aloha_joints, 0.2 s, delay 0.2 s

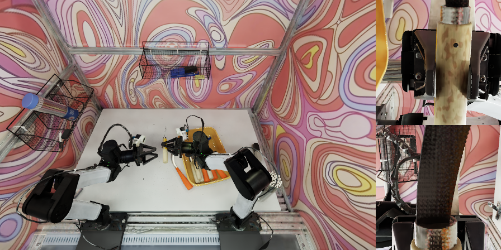R joints 33 98 43 52 -49 87, 289 39 213, 13 99 -5, 0 -5 -100, 20. L joints -14 81 22 54 66 -87, 253 83 208, 17 -98 -2, 2 -2 100, 50. Camera -139 -72 883, 64 0 -77, 0 -100 0
[-0.242, 1.407, 0.388, 0.950, 1.158, -1.519, 0.54, 0.582, 1.715, 0.746, 0.900, -0.851, 1.516, 0.22]

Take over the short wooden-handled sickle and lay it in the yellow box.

[-0.037, 1.200, 0.544, 0.102, 1.222, -0.897, 0.54, 0.476, 1.544, 0.864, 0.122, -0.896, 1.027, 0.00]
